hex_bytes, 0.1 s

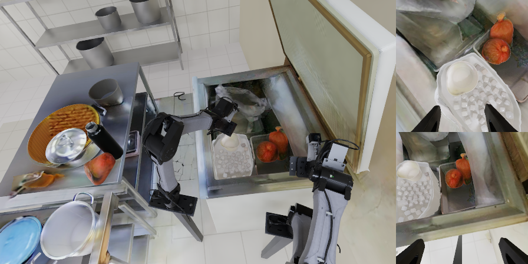R 298 715 352, 8 77 63, 99 0 -13, 92. L 38 816 623, 30 84 46, 79 5 -61, 55. Camera 1243, -11 80 59, 99 14 0

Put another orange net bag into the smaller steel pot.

80080080080080080000082B8728967D87FF836663
